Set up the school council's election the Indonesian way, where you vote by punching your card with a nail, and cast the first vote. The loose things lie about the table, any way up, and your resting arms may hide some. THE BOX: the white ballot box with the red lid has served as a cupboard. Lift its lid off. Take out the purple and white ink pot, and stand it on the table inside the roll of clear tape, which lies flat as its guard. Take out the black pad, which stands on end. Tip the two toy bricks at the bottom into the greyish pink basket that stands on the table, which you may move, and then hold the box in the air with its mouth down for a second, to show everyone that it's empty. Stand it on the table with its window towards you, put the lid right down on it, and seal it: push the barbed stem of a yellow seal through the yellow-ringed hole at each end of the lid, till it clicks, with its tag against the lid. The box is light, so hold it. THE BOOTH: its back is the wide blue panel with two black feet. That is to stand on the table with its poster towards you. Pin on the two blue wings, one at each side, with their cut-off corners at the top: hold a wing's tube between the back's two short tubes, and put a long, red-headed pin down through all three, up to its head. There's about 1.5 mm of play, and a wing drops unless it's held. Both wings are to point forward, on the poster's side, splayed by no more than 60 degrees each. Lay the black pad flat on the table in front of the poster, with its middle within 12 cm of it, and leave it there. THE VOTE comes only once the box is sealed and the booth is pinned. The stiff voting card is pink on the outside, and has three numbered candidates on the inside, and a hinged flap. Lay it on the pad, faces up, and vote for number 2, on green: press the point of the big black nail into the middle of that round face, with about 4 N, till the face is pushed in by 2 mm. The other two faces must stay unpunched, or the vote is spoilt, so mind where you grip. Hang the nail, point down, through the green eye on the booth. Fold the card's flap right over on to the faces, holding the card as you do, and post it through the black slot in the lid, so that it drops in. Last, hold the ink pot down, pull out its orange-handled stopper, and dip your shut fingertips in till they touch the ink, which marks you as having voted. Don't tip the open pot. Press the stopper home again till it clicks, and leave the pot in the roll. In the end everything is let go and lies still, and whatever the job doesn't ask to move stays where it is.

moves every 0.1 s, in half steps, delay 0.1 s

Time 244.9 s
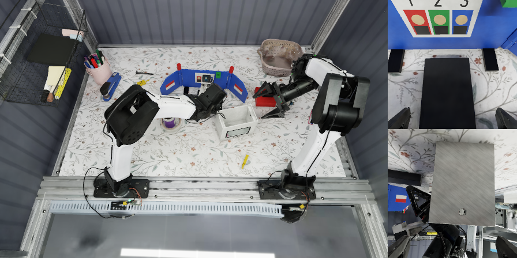C562 R557681370418556486520504402090 L509699392509569572599500488090

R495500488488500503500 L477494483498496506500
R495500488488500503500 L479492485
R495500488488500503500 L481488489
R495500486488500503500 L481488489
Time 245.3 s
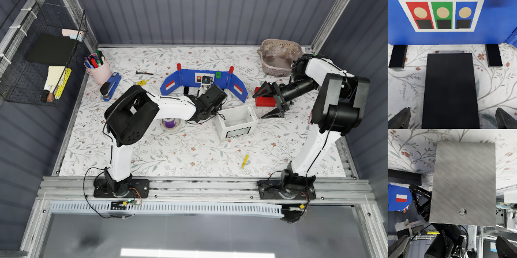C562 R557681370418556486520504402090 L508700391507570571599501489090

R495500488488500503500 L481488489
R495500488488500503500 L481488489
R495500488488500503500 L484488491
R495500488488500503500 L484490491
R495500488488500503500 L486492493
R495500488488500503500 L488496493
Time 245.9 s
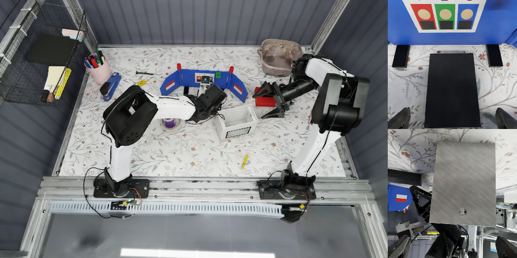C562 R557681370418556486520504402090 L507699391507570571599501489090

R495500488488500503500 L488496493
R497498490492500502500 L488496493
R498498492 L488496493
R498498494 L490494493
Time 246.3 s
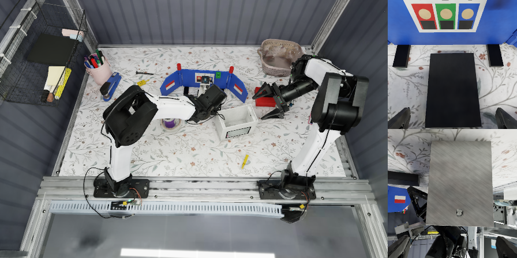C562 R556681370418555484520500402090 L507699391507570571599502489090

R498498494 L490494493
R500498494 L490494495
R500498494 L490494495
R498498494 L490494495
R498498494 L490494495
R498498496 L490494495
R500498496 L490494495
R500498496 L492494494
R500498496 L494496496
R498498496 L496500498
